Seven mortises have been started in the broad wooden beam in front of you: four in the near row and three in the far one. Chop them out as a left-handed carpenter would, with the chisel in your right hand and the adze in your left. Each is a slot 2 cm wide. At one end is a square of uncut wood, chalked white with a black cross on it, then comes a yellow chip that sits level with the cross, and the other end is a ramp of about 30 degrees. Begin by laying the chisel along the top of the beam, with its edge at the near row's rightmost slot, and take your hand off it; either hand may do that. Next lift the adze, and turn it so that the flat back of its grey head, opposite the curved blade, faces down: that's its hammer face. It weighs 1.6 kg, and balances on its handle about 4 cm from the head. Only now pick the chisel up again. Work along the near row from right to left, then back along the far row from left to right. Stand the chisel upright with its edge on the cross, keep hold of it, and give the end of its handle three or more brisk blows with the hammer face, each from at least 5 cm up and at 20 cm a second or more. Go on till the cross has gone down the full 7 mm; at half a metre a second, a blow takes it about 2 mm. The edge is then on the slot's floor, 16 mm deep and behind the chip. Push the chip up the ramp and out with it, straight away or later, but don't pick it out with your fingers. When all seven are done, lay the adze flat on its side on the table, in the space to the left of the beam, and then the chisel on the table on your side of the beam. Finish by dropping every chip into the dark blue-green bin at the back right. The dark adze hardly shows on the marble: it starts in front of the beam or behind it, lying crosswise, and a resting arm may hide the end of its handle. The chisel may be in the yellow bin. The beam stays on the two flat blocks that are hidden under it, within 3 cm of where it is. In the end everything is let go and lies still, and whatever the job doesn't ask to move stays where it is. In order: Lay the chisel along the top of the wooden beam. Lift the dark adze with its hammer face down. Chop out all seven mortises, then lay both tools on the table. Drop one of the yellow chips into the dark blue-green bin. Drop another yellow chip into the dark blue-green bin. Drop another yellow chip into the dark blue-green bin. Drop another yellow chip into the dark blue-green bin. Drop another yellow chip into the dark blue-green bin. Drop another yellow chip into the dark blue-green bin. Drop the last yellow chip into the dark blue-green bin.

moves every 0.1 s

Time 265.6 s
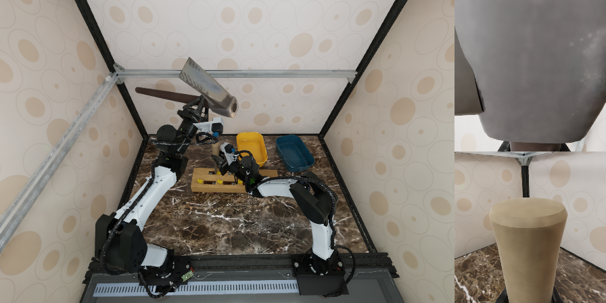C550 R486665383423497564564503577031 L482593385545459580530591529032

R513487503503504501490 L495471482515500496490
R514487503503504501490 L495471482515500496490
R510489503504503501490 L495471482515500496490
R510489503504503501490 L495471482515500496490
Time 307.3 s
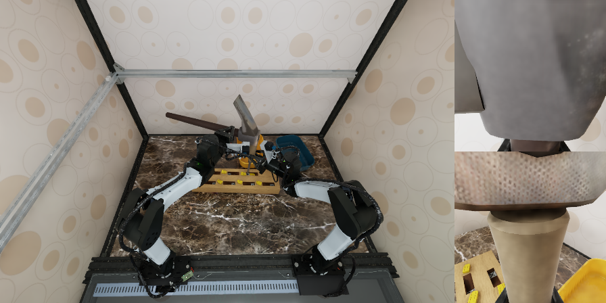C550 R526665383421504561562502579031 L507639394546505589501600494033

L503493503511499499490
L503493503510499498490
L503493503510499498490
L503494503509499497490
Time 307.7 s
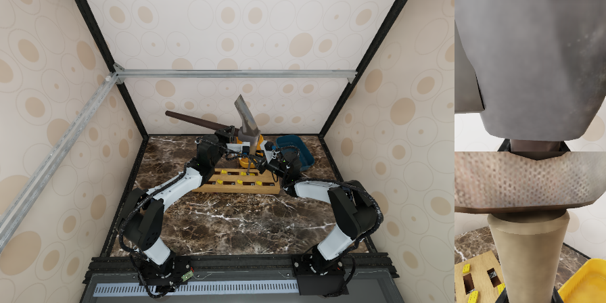C550 R526665383421504561562502579031 L507638394546504589499600496033

L503494503509500496490
L502494502508500496490
L501493501507500496490
R498499498 L501493501506500497490
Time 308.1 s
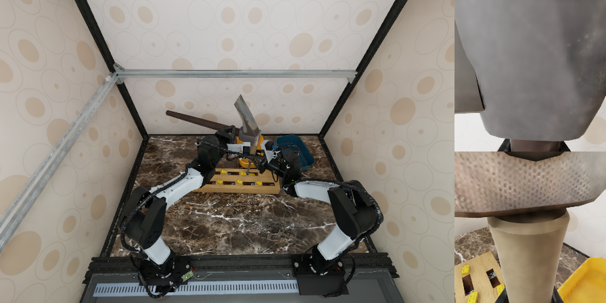C550 R527665384422504562563504578031 L508638394546500589501600500033

R498499498 L496440493515501485490
L479345465533504461490
L478346465533504462490
L478350466533504463490
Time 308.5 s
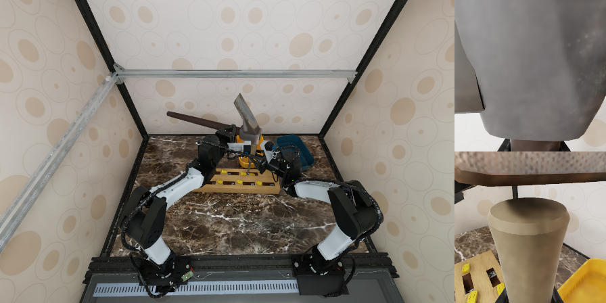C550 R527665384421504562562502579031 L509636395546498589505600499033

L477355466533503466490
L476364466532503468490
L476368466532502469490
L476368466532502470490
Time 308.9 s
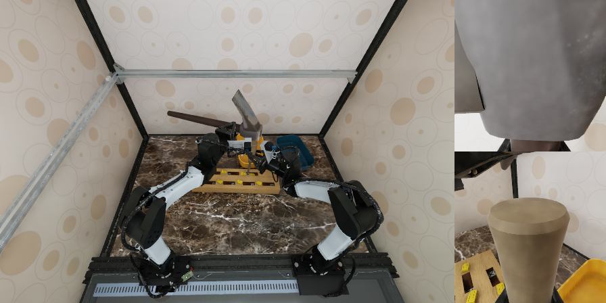C550 R527665383421504561561501579031 L509633395546496589509600500033

L476370466532502471490
L476377466532502473490
L476389466531501476490
L466358448539503468490
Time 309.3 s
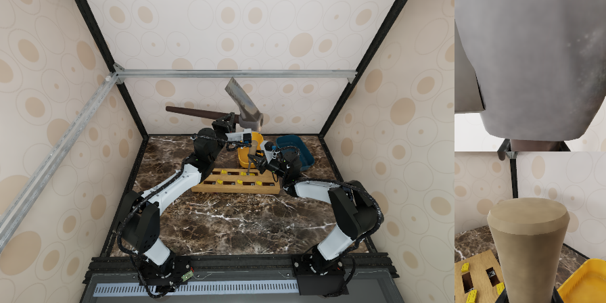C550 R527665383421504562562501579031 L507616392546483587522597507033

L471379454535502472490
L477404462531502476490
L482434472526501482490
L489464484519500488490
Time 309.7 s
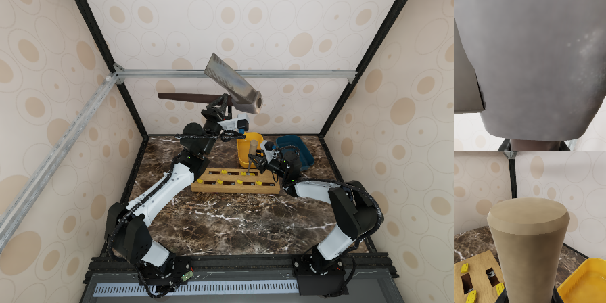C550 R527665384422504562562502578031 L501590382542458581540588525033

L496486495513499493490
L501499501509499496490
L501501503508499497490
L501501502508499497490
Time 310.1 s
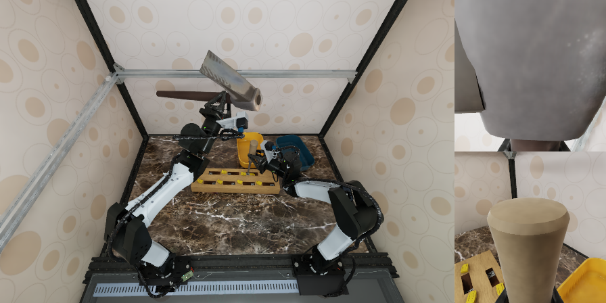C550 R527665384422504562562502578031 L500588382540455580542587528033

L501499500508500497490
L498492495510500496490
L494483488512500494490
L491472483514500493490
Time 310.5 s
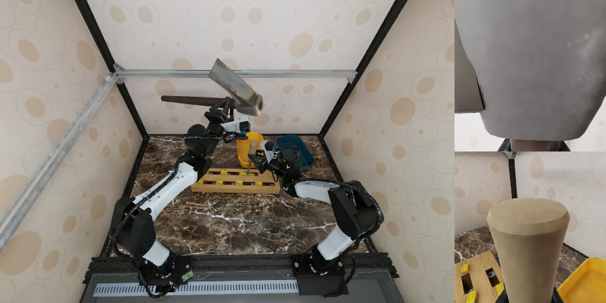C550 R527665384422504562562502578031 L503597387542462582537590522033

L489464480515500491490
L488460479516501490490
L488459479516501490490
L500506500506498502490
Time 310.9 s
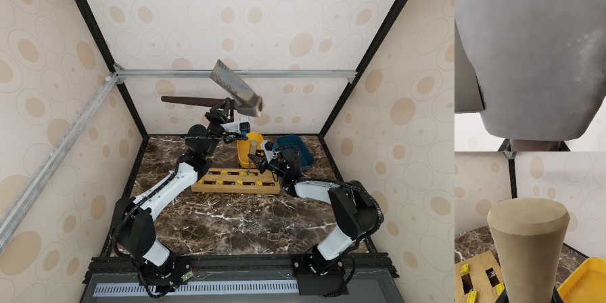C550 R527665384422504562562502578031 L503598387542463583536591522033

L518599527488495525490
L522648534478495537490
L520632530480496532490
L514590521486498521490
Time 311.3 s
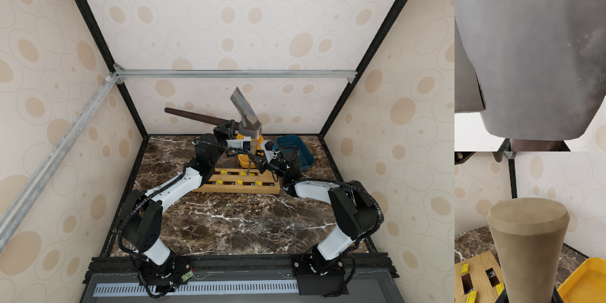C550 R527665384422505562563503578031 L508634394546497589507600500033

L505529508499499507490
R499495500 L499480499512499500490
R498495499503499501490 L498479499512499501490
R498495499 L498480499512499500490
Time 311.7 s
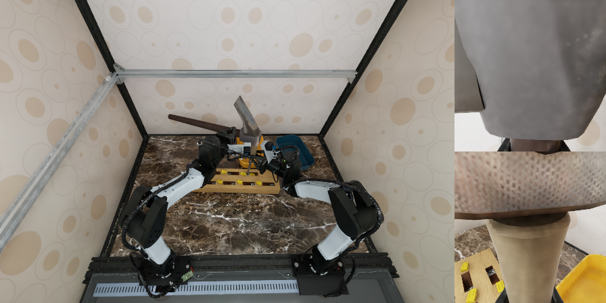C550 R527666384422506563563503578031 L509640395547503588503600495033

R499495500 L498481499511499500490
R499495500 L498481499510499499490
R499495500 L498483499509499497490
R499495500 L498484499507499496490
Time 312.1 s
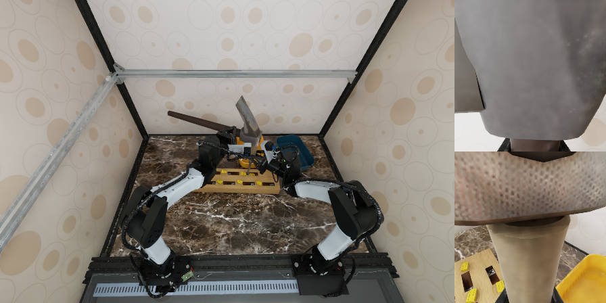C550 R527666384422506563563503578031 L509639394547501588500600499033

R499495500 L498484500507499496490
R499496500 L497484500506499495490
R499496500 L498485499506499495490
R499496500 L498485499506499495490
R499496500 L498484499506499495490
R499496500 L498484499506499495490
R499496500 L498484499506499495490
R499496500 L498484499506499495490
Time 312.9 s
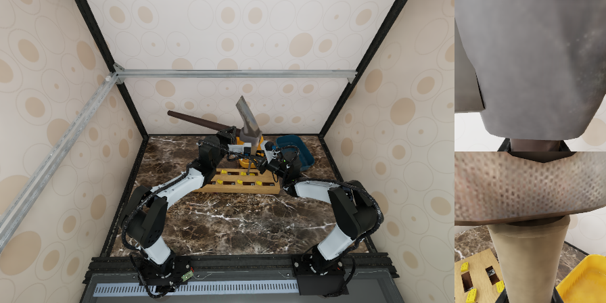C550 R527666384422506563563503578031 L509639394547501588500600499033

R499496500 L498484500506499495490
R499496500 L498484499506500495490
R500496500 L498484499507500495490
R500496499 L499484499506500495490
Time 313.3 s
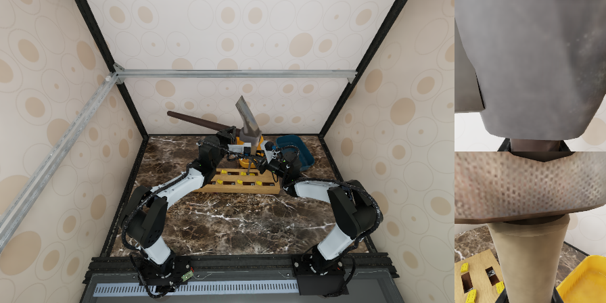C550 R527666384422505562563504578031 L509639394547501588500600499033

R500496499 L499484499507500496490
R500496499 L499484499507500496490
R500496500 L499484499507500496490
R500499500 L500484499507500496490
R499502501500500499490 L500484499507500496490
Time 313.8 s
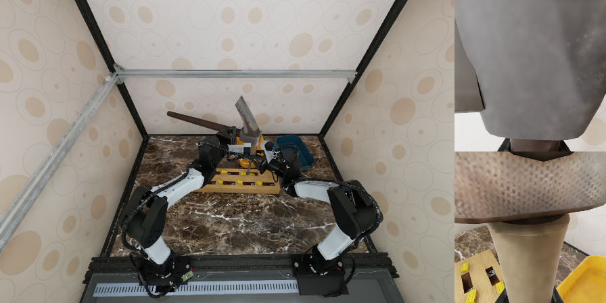C550 R527666384422505562563503578031 L509639394547501588501600499033

R499502501 L500483499507500496490
R500502501 L499484499507500496490
L499483499507500496490
L500483499506500496490
L500483499506500496490
R500502501 L500483499506500496490
L499484499506500496490
L499483499506500496490
L499483499506500496490
L500483499506500496490
L499483499506500496490
L499483499506500496490
L499483499506500496490
L500484499506500496490
L500483499506500496490
L495434491516501484490
L479346466533504462490
L479347466533504463490
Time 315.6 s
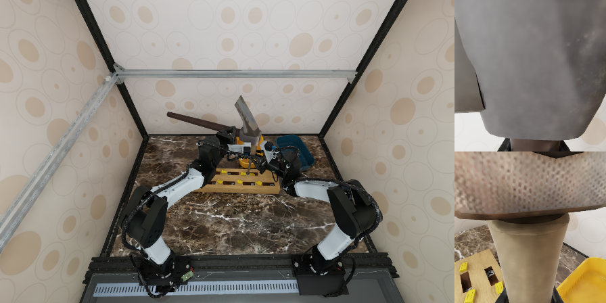C550 R527665384421504561561501579031 L509638395546500589503600498033

R500502500 L479351467533504464490
R502505501497502501490 L479359465534504468490
R502505501497502501490 L480371464533504471490
R502505501497502501490 L481378465532504473490
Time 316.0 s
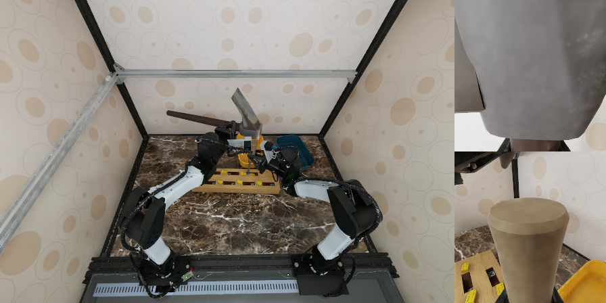C550 R526665384421504561561500579031 L508632395546496589510600500033

R502505501497502501490 L481379465532503473490
R502505501497502501490 L481381466532503474490
R501505501497501500490 L482388467531502476490
R501505500 L471357451539504468490
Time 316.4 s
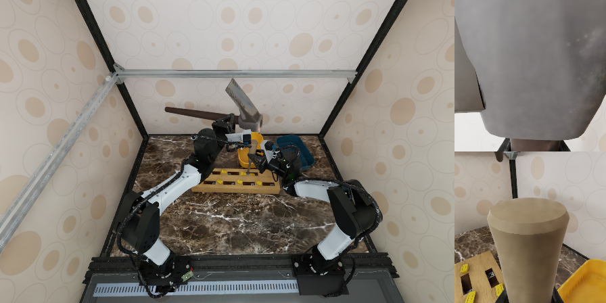C550 R527665384421504562562502579031 L506617392545484588520598507033

R500505499 L475380457535503472490
R500505499 L480409465530503477490
R500505499 L487443476525502483490
R500505499 L495473488517501490490
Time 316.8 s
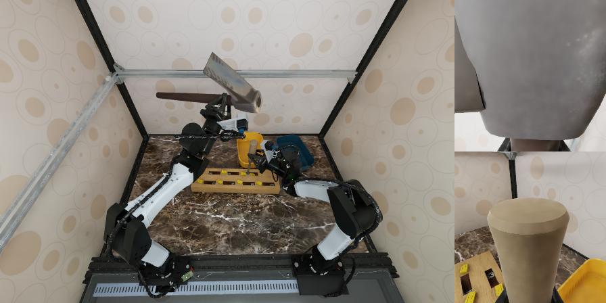C550 R527665384422504562562502578031 L500589382541457581539588527033

R500505499 L502496499511501495490
R500505499 L506508505507500498490
R500505499 L506509506506500498490
R500505499 L506508505506500498490
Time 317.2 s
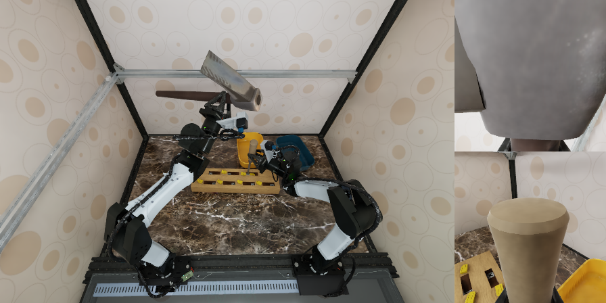C550 R527665384422504562562502578031 L500588382540455580541587528033

R500505499 L503505503507500498490
R500504499 L499496497508500496490
R500504499 L495483489511500495490
R500504499 L490468483514500492490
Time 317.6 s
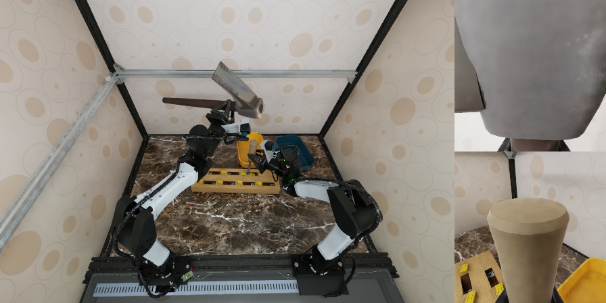C550 R527665384422504562562502578031 L504601388544467584534592519033

R500503499 L486456479517500490490
L485451477519500488490
L485451477519500488490
L485452477519500488490
L485452477519499488490
L498498497509497500490
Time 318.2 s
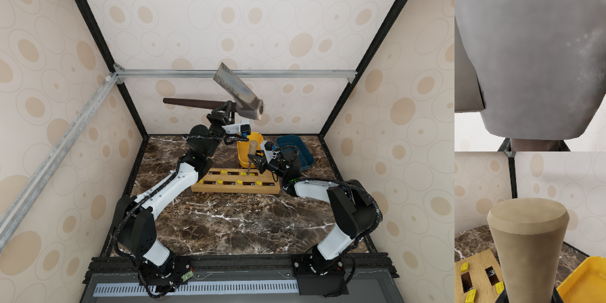C550 R527666384422505562562503578031 L505602388544468584533593518033

L513589523491494523490
L517638530482494535490
L515626528482495530490
L512589522487497519490
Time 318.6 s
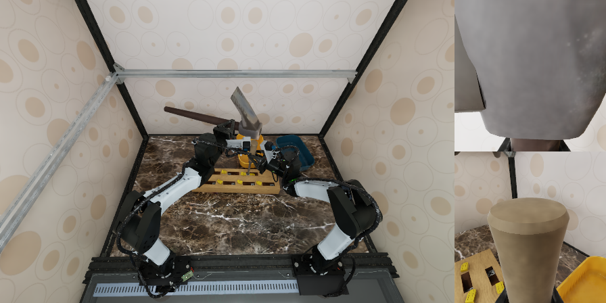C550 R527666384422505562562503578031 L508634393547498588505600500033

L505536511498499507490
L500485502510499497490
L500484501512499499490
L500484501511499499490
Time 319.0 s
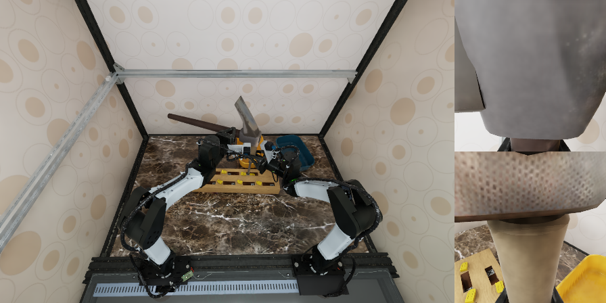C550 R527666384422506562563503578031 L509640394547504588501600495033

L499485502511499498490
L499485502510499497490
L499486501509499496490
L499486501508499496490
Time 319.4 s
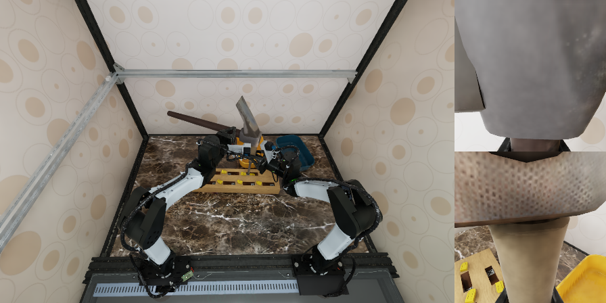C550 R527666384422506562562503578031 L509639394547503588499600497033

L499487501508499495490
L499486501508499495490
L495438494517500483490
L480350470534503461490
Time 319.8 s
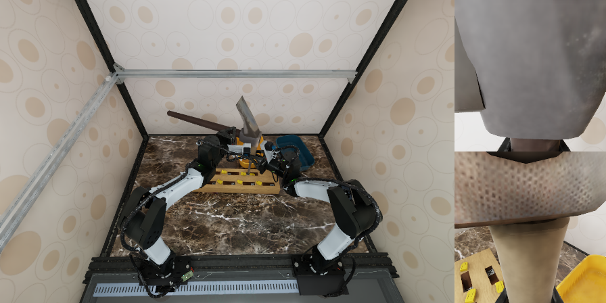C550 R527666384422506562562503578031 L509639394547503588499600498033

L480351470533503461490
L480354471533503463490
L480360470533502466490
L480369469533502469490
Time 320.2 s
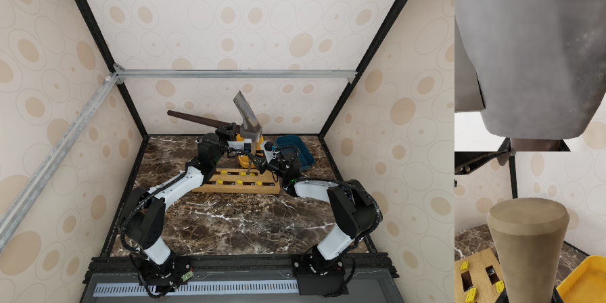C550 R527666384421506562562502579031 L509634394547499588506600499033

L480374469532502470490
L479375469532502470490
L480377469532502471490
L480382469532501474490
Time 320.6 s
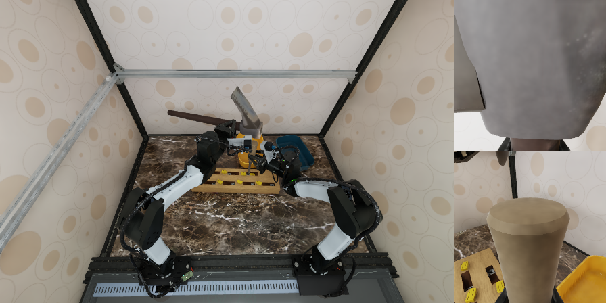C550 R527666384421506562562502579031 L508628394547493588513599500033

L481393470531501477490
L472366455537503469490
L476389461534502473490
L481416469529502477490
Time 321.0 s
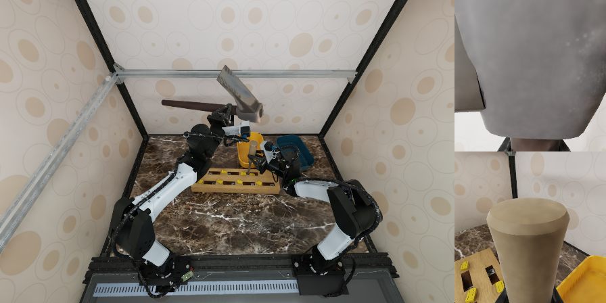C550 R527666384421506562562502579031 L504602387544472585530594516033

L487444478524501484490
L493471488518500489490
L499489497513500494490
L502498501510500496490
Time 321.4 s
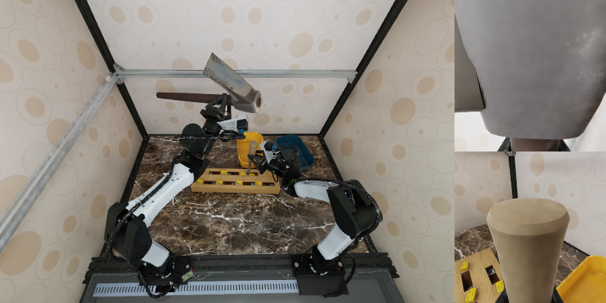C550 R527666384421506562562502579031 L501591383541459581538589526033

L503500502509500497490
L503499501509500496490
L502497499509500496490
L498490494511500495490
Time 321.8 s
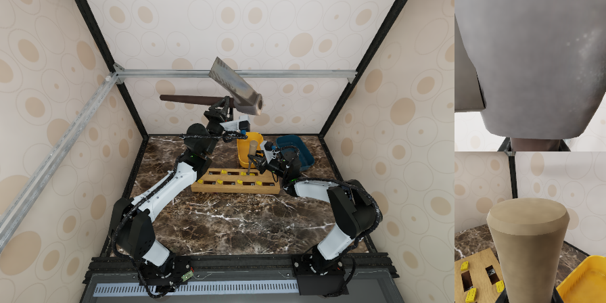C550 R527666384421506562562503579031 L503597387542464583536591522033

L493480488513500494490
L490468483515500492490
L489459479517501490490
L488455478518501489490
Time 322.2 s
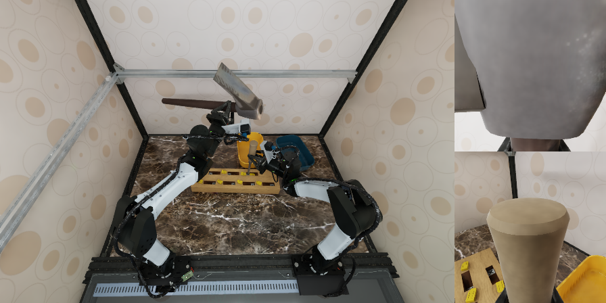C550 R527666384421506562562503579031 L504602388543468584533593519033

L488456478518501489490
L487456479517501489490
L487456479517500489490
L487456479517500489490
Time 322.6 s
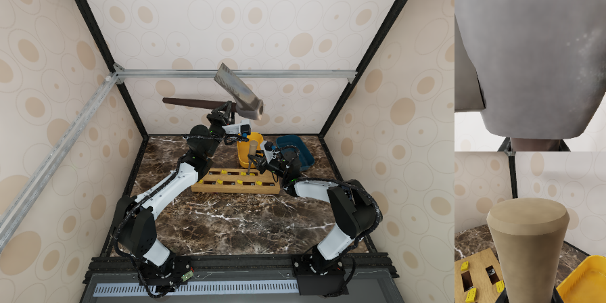C550 R527666384421506562562503579031 L505602388544468584533593518033

L487456479517500489490
L486456480517499489490
R503499499501501501490 L486456480517499489490
R506498499 L486456480517500489490
R507497498 L486457480517499489490
R507498498 L487457480517500489490
R505499497 L487457480517500489490
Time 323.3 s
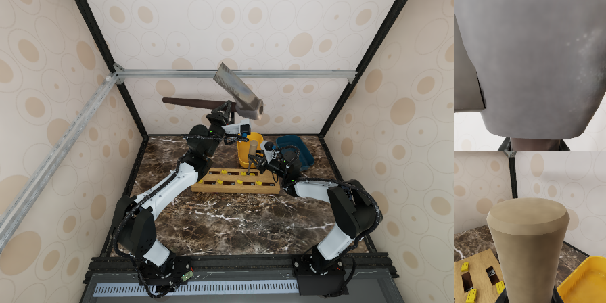C550 R527666384421505562562503578031 L504601388544467584533593519033

R505498498 L487459481517499489490
R505498498 L488461482516500490490
R505498498 L489463484516500490490
R505498498 L489464485516499490490
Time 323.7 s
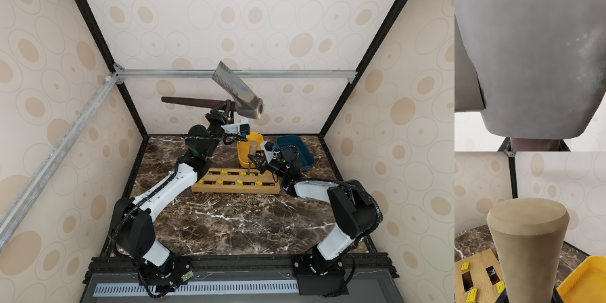C550 R527666384422505562562503578031 L504600387544466583534592520033

R505498498 L491465485515500490490
R503498499 L491465485515500490490
R501498500 L489465486515499490490
L490465485515499490490
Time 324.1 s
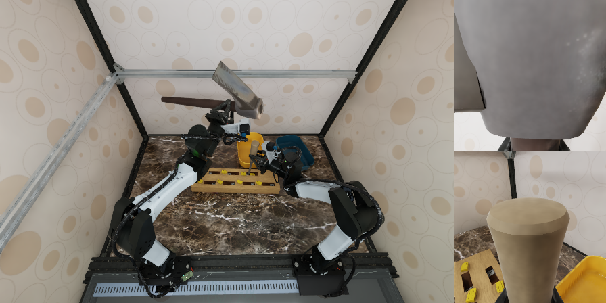C550 R528665384422504562563503578031 L504600387544466583534592520033

L490465485516500490490
L490465485516500490490
L490465485516500490490
L491465484516500490490
R504502500499501499490 L491465485516500490490
R507503500499502499490 L490465485516500490490
